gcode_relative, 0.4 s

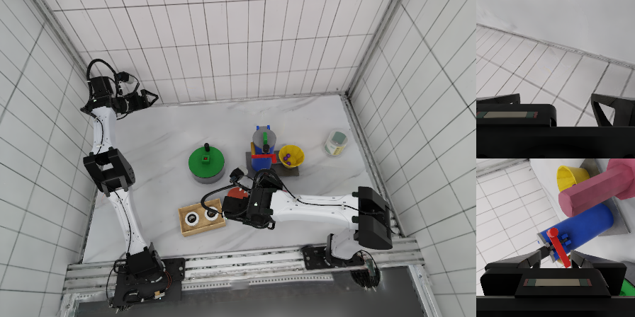R 230 -95 209, 87 -29 -39, -23 47 -85, 40. L 625 340 176, 63 -57 -52, 29 80 -53, 95. Camera -121 13 933, 50 -2 -86, -7 -100 -2

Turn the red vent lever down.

T1 G91 G1 X23.4 Y-10.8 Z-18.8 A-2.1 B0.2 C-1.0 S39.7
T2 G91 G1 X0.0 Y0.0 Z0.0 A0.0 B0.0 C0.0 S95.2
